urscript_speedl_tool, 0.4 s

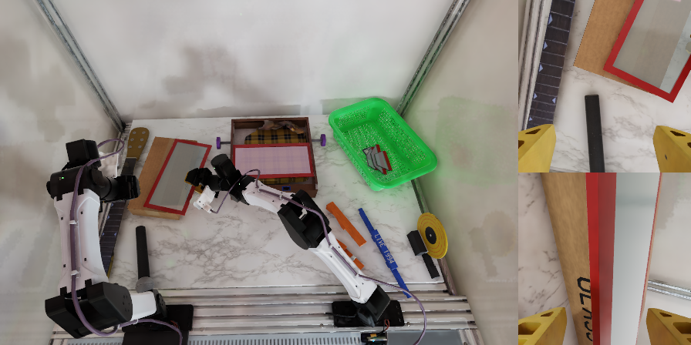R -249 929 524, -88 43 19, -42 -91 9, 53. L -393 735 393, -8 91 40, 98 0 19, 60. Camera 986, -1 85 52, 100 1 0

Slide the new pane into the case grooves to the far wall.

speedl(in_tool([0.000, -0.001, 0.000, -0.01, 0.00, 0.00]), a=5) # right
rq_move(110) # right
speedl(in_tool([0.000, 0.000, 0.000, 0.00, 0.00, 0.00]), a=5) # left
rq_move(90) # left
